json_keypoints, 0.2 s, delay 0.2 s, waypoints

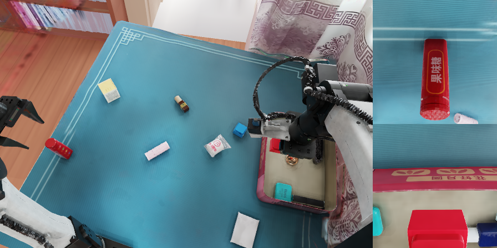R 373 -154 107, 2 4 -100, 100 9 3, 31. L 203 456 132, 1 -37 -93, 100 2 1, 67. Camera 94 18 699, 40 13 -91, 30 -95 0
{"right": {"points": [370.1, -159.1, 226.4, 347.4, -156.4, 105.9, 398.1, -152.0, 107.2]}, "left": {"points": [201.5, 500.4, 242.9, 246.8, 456.4, 131.9, 159.4, 454.6, 131.4]}}

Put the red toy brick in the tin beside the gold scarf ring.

{"right": {"points": [374.7, -165.2, 224.0, 353.0, -161.5, 104.0, 396.4, -157.5, 104.2]}, "left": {"points": [202.1, 501.7, 242.1, 247.8, 456.8, 131.5, 159.7, 455.3, 130.8]}}
